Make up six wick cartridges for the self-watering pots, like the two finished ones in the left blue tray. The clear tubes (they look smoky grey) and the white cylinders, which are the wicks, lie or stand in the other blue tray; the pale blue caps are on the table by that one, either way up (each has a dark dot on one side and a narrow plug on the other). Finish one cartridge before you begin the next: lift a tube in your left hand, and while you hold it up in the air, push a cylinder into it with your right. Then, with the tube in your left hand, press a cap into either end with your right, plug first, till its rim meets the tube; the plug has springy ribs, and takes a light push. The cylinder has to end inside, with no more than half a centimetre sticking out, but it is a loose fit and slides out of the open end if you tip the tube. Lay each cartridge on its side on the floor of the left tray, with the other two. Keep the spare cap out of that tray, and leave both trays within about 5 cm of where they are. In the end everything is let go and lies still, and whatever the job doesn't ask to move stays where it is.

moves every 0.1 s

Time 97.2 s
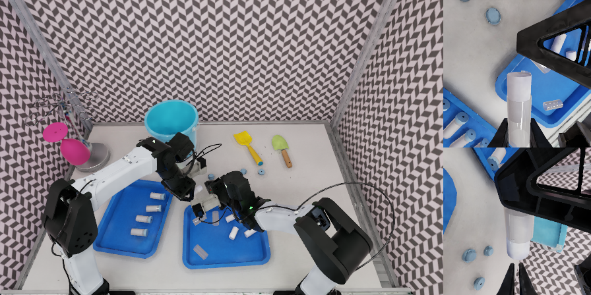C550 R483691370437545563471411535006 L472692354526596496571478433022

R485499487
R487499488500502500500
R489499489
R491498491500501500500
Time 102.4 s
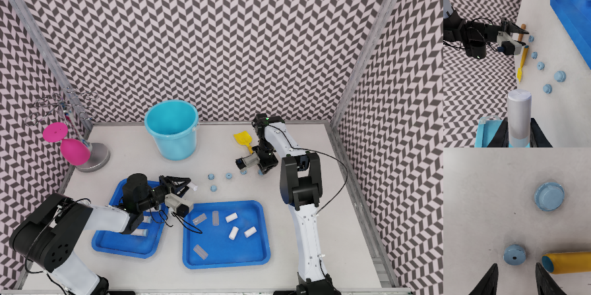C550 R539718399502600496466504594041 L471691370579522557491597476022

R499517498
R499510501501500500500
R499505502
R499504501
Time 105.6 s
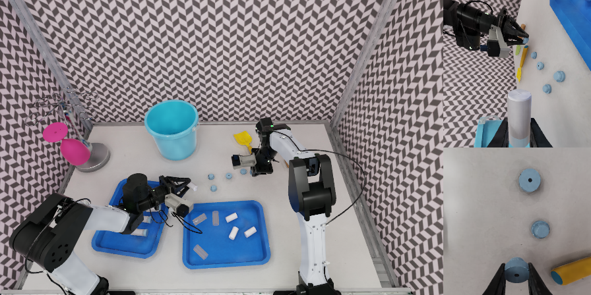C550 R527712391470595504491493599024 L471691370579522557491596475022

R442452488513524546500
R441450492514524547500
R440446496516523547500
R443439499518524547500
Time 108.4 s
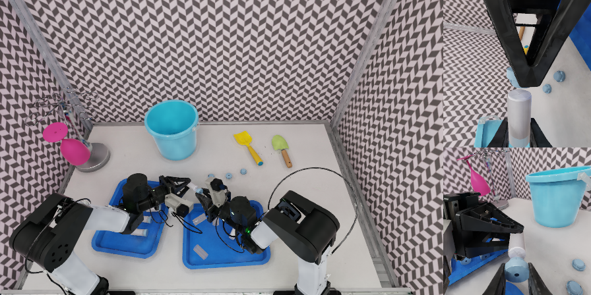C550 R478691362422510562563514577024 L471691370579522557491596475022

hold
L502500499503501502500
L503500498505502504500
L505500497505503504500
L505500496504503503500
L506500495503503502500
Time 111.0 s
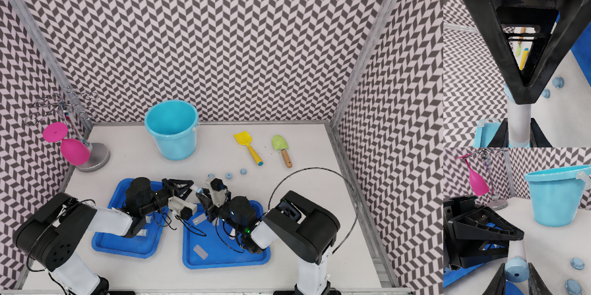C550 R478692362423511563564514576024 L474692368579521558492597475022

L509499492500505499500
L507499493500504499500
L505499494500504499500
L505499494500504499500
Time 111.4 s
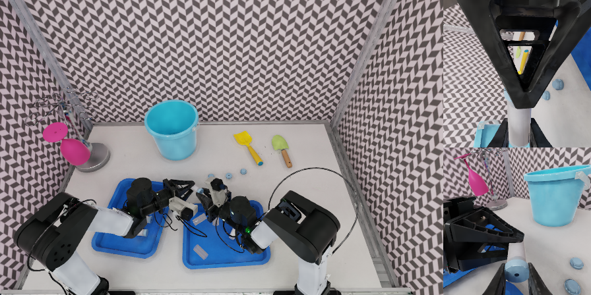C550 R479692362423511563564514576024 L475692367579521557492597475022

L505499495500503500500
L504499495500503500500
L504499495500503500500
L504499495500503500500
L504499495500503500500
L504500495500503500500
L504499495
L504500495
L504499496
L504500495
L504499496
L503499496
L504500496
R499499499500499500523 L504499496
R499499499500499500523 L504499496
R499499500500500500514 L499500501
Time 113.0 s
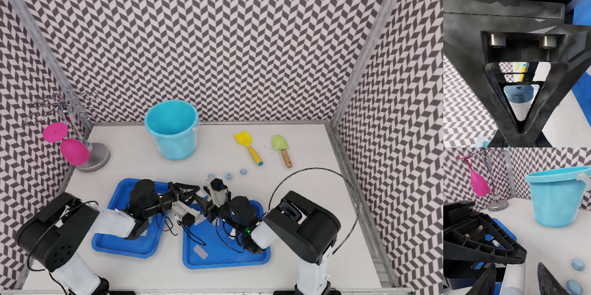C550 R478691362422510562563514577046 L480692362586520547491597475022

L486500515501492501500
R501502501 L484501518501490501500
R501502501 L485501517501490501500
R501503501 L488501515501491501500
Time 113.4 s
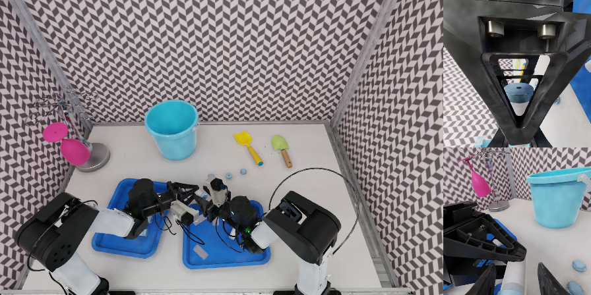C550 R478691362422509562563514577046 L478692363585520549491596475022

R501503501 L492501511501493501500
R501503501 L495500507501495501500
R501503501 L497500504500497501500
R501503501 L499500502
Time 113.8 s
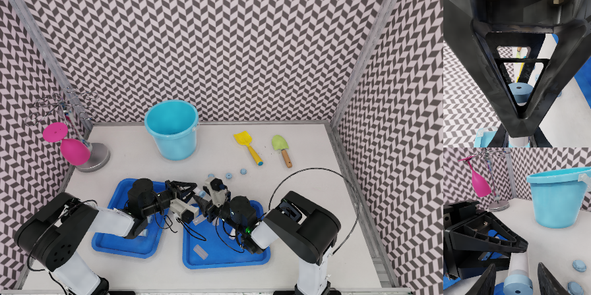C550 R478691361422510562562514577046 L477692365582521554492597475022

R501502501
R501502501
hold
hold
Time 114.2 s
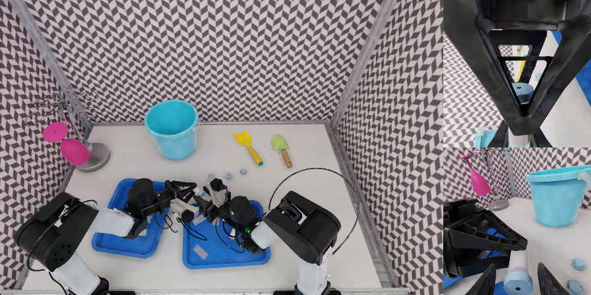C550 R478691361422510562563514577046 L477692365581521554492596475022

hold
hold
L501498500
L501497500
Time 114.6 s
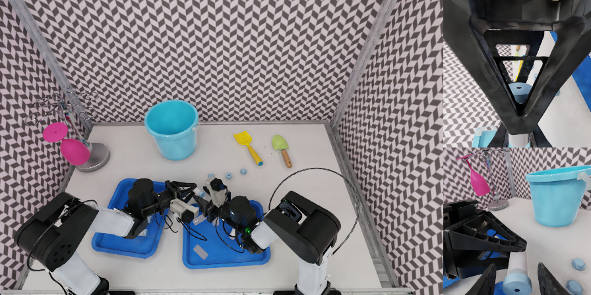C550 R478691362422510562563514576046 L476693365581522554491596474022

L501497500
R506499495 L499497501501502499500
R511497489 L497497503502503499500
R520499480 L491503506499502500500
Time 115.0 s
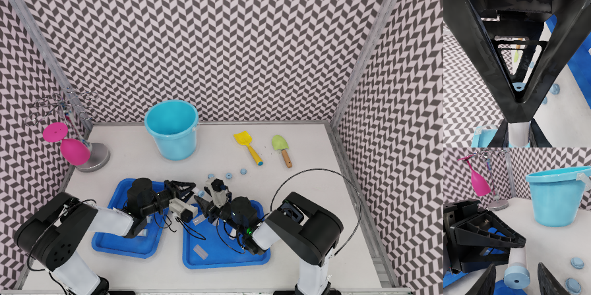C550 R479691361422510562563514576046 L476693366581522554491596474022

R525501475499499499500 L488509509497501502500
R520513474497495494500 L486523501488500506500
R513521475496491489500 L486535492481500510500
R514532473494485480484 L476537484473498514500
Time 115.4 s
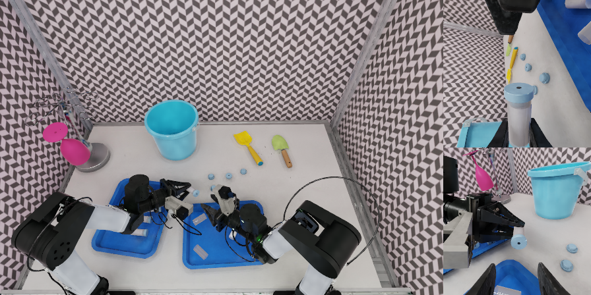C550 R485692353421516559561513578043 L470698367578532553487592464022

R520542469492480472484 L465529482470496516500
R526539473494477467491 L454519483468493518500
R527536475494473464500 L448519481465492520500
R525534479494471461500 L445523480461491522500
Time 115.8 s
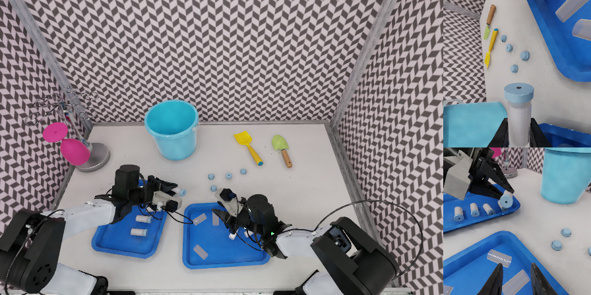C550 R493696351420538547550498586031 L456698368567555550479579442022

R523530481494469461500 L441526479458490523500
R523530480493468460500 L440527475457489524500
R525531478492468460500 L441529471456490524500
R526532477491469460500 L442531472454490523500
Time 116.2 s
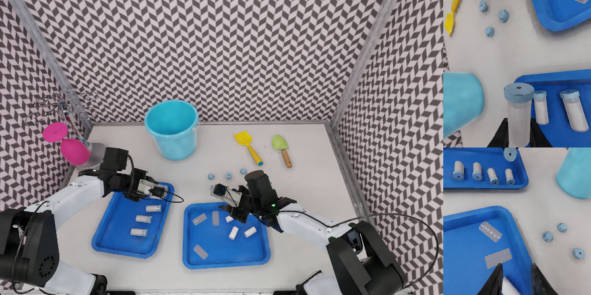C550 R498697353430565530525482595031 L438699369547581536476551417022

R529534476489470459500 L441528475455489522500
R531534477489470458500 L446524481461490520500
R533531481490471457500 L452522484465491517500
R533528484491471457500 L464524484471494513500
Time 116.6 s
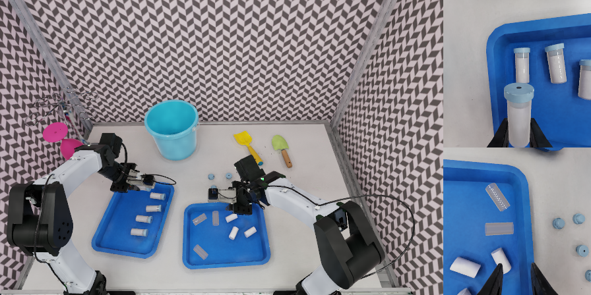C550 R503702354454588513494482598031 L422703372528595514482520404022

R532525484492471457500 L473525486476496510500
R526524485493473461500 L484522482482498506500
R522523488493475464500 L492518482486499503500
R518524488493480471500 L496512483489500502500
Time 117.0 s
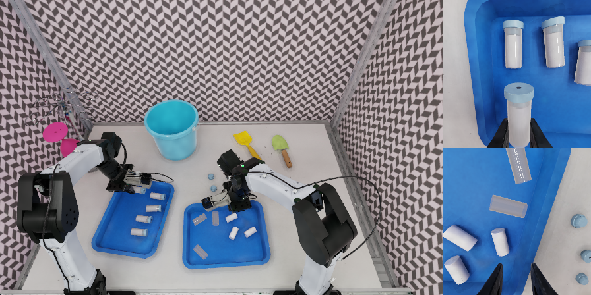C550 R506707355485599505466490593031 L417707371522597504484508402022

R516525489493484477500 L498510485491500501500
R516522486492490483500 L499509486492501501500
R514518486492493488500 L499509487492501500500
R511513487493496492500 L499509487492501500500
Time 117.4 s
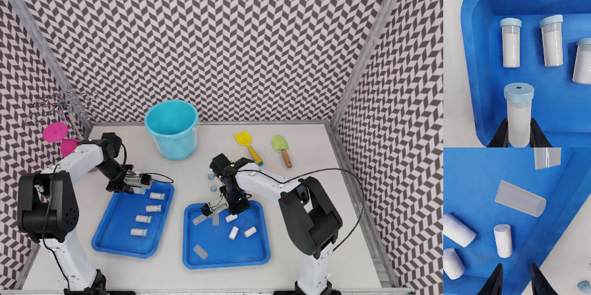C550 R508712355498600503457496590031 L417708370521598503484506401022

R508509488493497495500 L500509487492500500500
R507508487493497495500 L500508489493500500500
R507508487493497496500 L500505492495500500500
R507508487493497496500 L500502495
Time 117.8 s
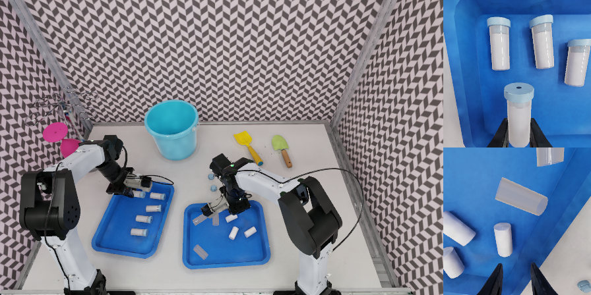C550 R508712355499600503456497590031 L417710368521598497484501401022

R506508487493497496500 L500500498
R506508488494498496500
R504506490495499497500
R502502494497499499500
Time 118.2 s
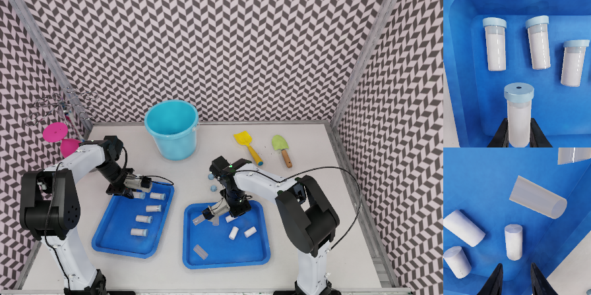C550 R510714352503600499455503589031 L417710367521598496484499401022

R501501497
hold
hold
hold
hold
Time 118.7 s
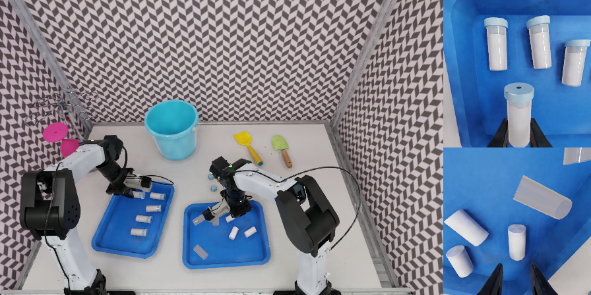C550 R510714352503600498454503589031 L417710367521598496484500401022

R498502502501501501500 L500503503502500500500
R497504504502501502500 L500506506503500500500
R497510504 L499513506503500500500
R497515503 L499520504
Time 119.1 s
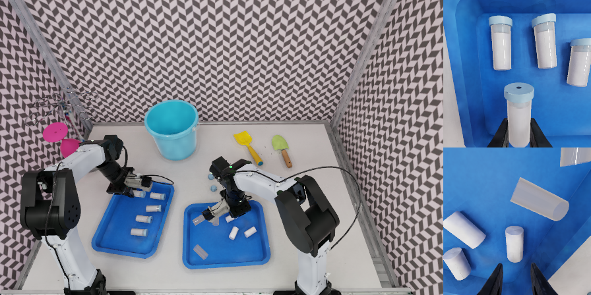C550 R509715352502600498454502589031 L417711369521598498485501401022

R499519501500500500500 L499525499
R500520500 L499527496499501500500
R500516500500500500500 L499521497
R500511500 L499517498
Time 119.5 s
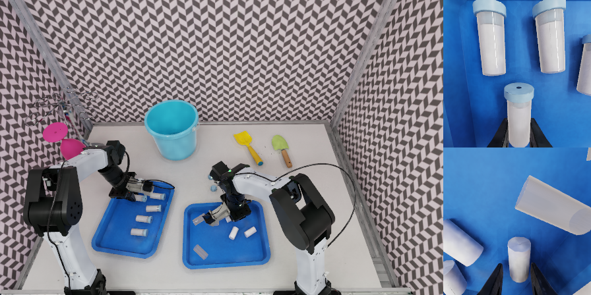C550 R510720351503600497454504589031 L416717368521598496484500401022

R499506502 L500511498
R499504502 L500507498
R499503501 L500505499
R500503501 L500505498
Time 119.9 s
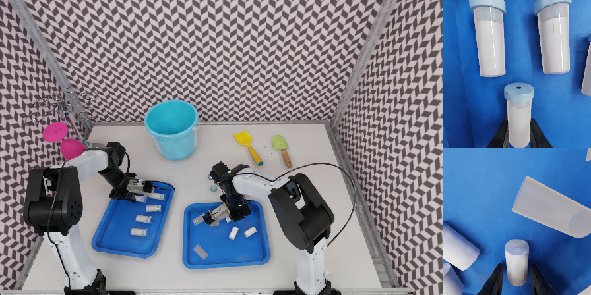C550 R510721352503600497454504589031 L416718368521598497484501401022

R500503500 L500505497
R500502500 L500505497
L500504498
hold
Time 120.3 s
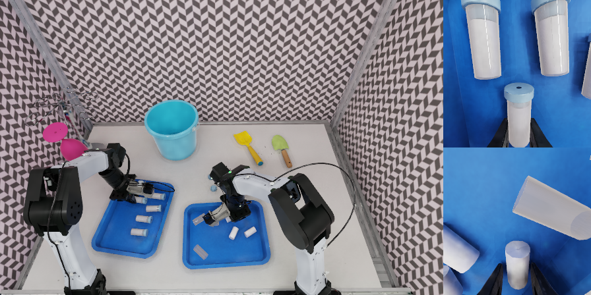C550 R510722351503600498454503589031 L416719367521598497484500401022

hold
hold
hold
hold
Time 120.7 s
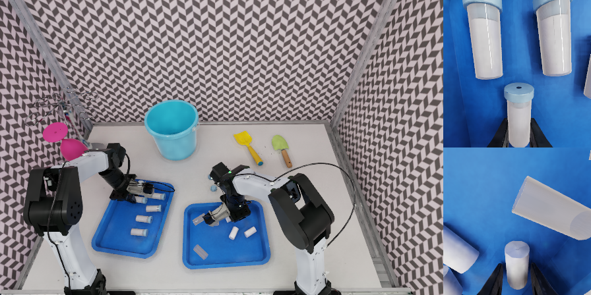C550 R510722352503600498454503589031 L416719367521598497484501401022

R500500500500501500483 L500500499499499500520
R500500500500501500483 L500500499499499500520
R501500499499501500491 L500500499499499500513
hold
